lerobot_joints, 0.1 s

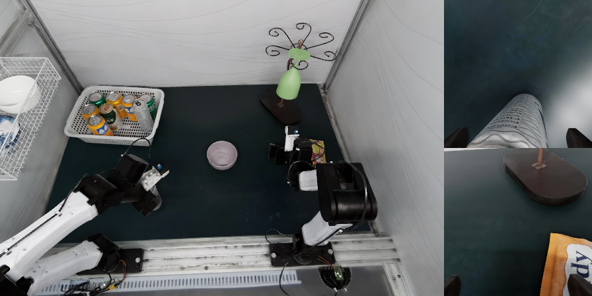R joints -2 91 23 38 -5 2, 383 -296 60, 87 8 -49, 4 -100 -8, 89. L joints -37 56 40 -49 -4 16, 191 179 113, 39 -21 -90, -74 -65 -17, 85. Camera -151 -40 892, 54 -2 -84, -4 -100 0
{"right_j1.pos": -1.7, "right_j2.pos": 90.6, "right_j3.pos": 23.3, "right_j4.pos": 38.0, "right_j5.pos": -5.4, "right_j6.pos": 2.3, "right_grip.pos": 100, "left_j1.pos": -36.7, "left_j2.pos": 55.6, "left_j3.pos": 40.4, "left_j4.pos": -48.6, "left_j5.pos": -3.5, "left_j6.pos": 15.7, "left_grip.pos": 96}

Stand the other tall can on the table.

{"right_j1.pos": -1.7, "right_j2.pos": 90.6, "right_j3.pos": 23.3, "right_j4.pos": 38.0, "right_j5.pos": -5.4, "right_j6.pos": 2.3, "right_grip.pos": 100, "left_j1.pos": -34.5, "left_j2.pos": 53.9, "left_j3.pos": 48.7, "left_j4.pos": -57.9, "left_j5.pos": -3.1, "left_j6.pos": 17.0, "left_grip.pos": 97}
